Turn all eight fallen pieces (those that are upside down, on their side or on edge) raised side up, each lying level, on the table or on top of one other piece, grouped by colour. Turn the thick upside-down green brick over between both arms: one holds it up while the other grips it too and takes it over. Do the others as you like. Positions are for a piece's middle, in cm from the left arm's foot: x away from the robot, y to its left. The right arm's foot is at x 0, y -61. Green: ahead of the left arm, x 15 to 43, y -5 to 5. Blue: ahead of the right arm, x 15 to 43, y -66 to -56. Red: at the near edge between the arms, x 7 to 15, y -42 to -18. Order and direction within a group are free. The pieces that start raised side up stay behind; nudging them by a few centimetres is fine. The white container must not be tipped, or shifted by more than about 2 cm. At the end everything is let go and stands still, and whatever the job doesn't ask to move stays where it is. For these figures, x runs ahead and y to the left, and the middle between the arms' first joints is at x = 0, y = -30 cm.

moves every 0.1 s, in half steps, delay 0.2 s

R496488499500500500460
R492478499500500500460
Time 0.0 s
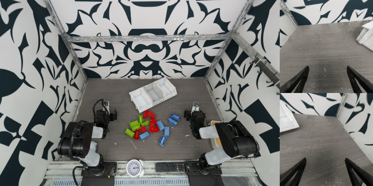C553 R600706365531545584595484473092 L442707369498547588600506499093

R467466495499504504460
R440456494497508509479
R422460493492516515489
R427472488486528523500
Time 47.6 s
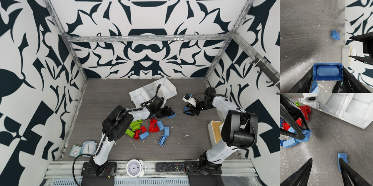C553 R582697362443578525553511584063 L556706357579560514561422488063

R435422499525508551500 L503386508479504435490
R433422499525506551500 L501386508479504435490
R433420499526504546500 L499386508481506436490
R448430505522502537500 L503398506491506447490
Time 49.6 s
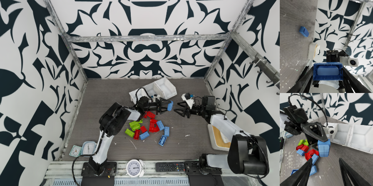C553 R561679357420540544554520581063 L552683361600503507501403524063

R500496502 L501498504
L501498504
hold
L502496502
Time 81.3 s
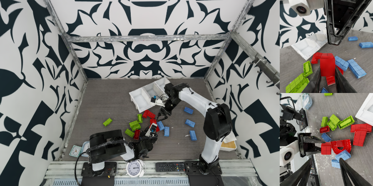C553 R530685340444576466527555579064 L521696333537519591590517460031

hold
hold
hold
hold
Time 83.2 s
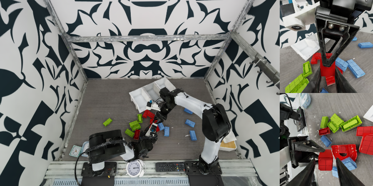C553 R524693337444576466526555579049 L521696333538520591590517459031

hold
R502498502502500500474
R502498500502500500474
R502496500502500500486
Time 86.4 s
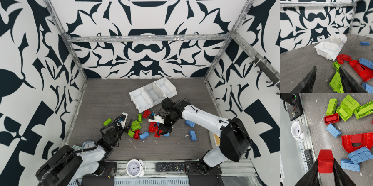C553 R530693319455586475526539588031 L479684346541513590590511458056

R507522483527502481490 L471456507528536508500
R510522484528502483490 L471450509530536509500
R508520487528504483490 L472440515532534511500
R506520487530504483490 L471428521536534512500
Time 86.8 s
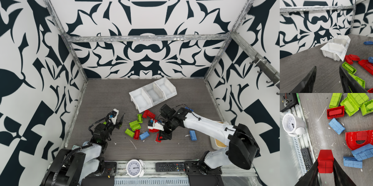C553 R530696312463591484525527593031 L467682352545510589588514454056

R504520489528504485490 L471428521536532512500
R504516501523506490490 L491444506530530511500
R503516506519508493490 L496452501526526512500
R501514504517506493490 L496456501524524512500
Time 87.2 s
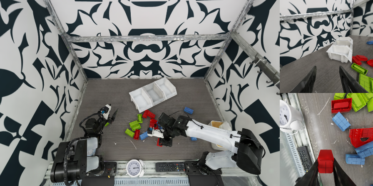C553 R532698306471595493524514596031 L457677359550504587585521451056

R497516496515504493490 L485458507522518511500
R498514498515504495490 L485462509520516511500
R498512502514506498490 L492468501518516509500
R497506507512506498490 L500472498515514508500
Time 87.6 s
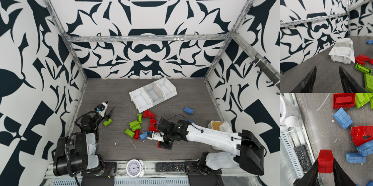C553 R532701304475597498524508597031 L453673361554500584581526447056

R495506509510506500490 L499476496513512508500
R495510509510506500490 L500476498513510508500
R495516507508504501490 L496476501512510508500
R495516507508504501490 L494478501511508506500
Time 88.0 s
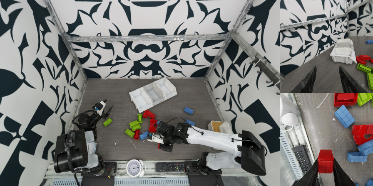C553 R533702303476597501524505597031 L451671362557498582579528446056

R493514507508504501490 L494480501509508507500
R493512507508504501490 L498486498507508505500
R491508510508504501490 L503486495507508505500
R494504511508504501490 L505490495507508505500
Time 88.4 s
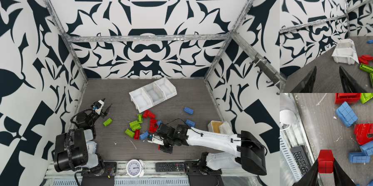C553 R533704302477597502524504597031 L449670364557497582579530446056

R494502513506504501490 L507492493507508505500
R494504511506504501490 L505492495507506505500
R494504511506504501490 L505488495507506505500
R495504509 L505488495507506505500
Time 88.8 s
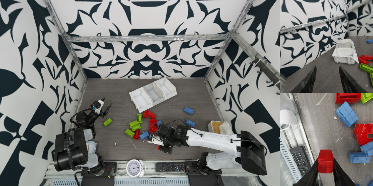C553 R533704302477597503524503597031 L449670364558497581578530445056

R497502507 L503488495507504503500
R499502504 L501492496
L502494498
hold
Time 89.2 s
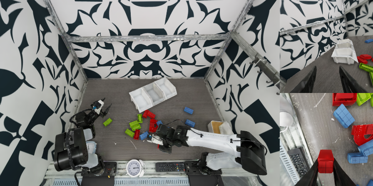C553 R532704303476597506526500597031 L449669363560497580576533444056

hold
hold
hold
hold
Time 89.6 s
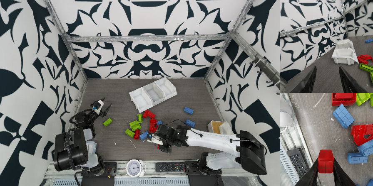C553 R532705303476597506526500597031 L449668363561496579576534444056

hold
R500510498
R498520500
R498536500
R496546501
R494542501
R490536504
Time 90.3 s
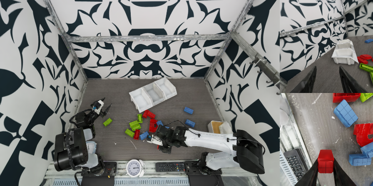C553 R533708303478597506526500597031 L449668363561496579576534444056

R489524506
R490516504
R492508503
R496504503
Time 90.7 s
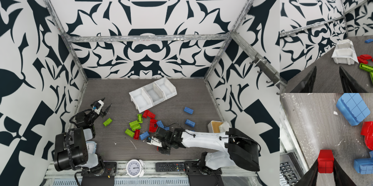C553 R533714303478597505526501597031 L449668363561496579576534444056

R498502500500500502527
R500502500500500500527
R502502500500500500518
hold
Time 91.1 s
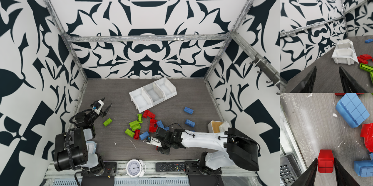C553 R532715303476597506526500597047 L449668363561496579576534444056

hold
hold
R500490500
R502476500
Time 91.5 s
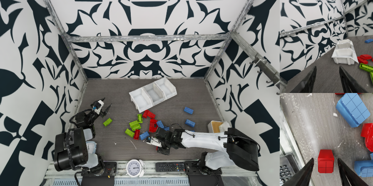C553 R532715303476597506526500597056 L449668363561496579576534444056

R490456514498508498500
R476434526498516498500
R451428547496530499500
R446442556493540495500
R470472541492534491500
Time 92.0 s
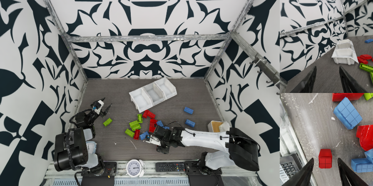C553 R529710305476597506529501596056 L449668363561496579576534444056

R472480541490538489517
R465478546490542489517
R465478546493536493509
R462480551495538495500
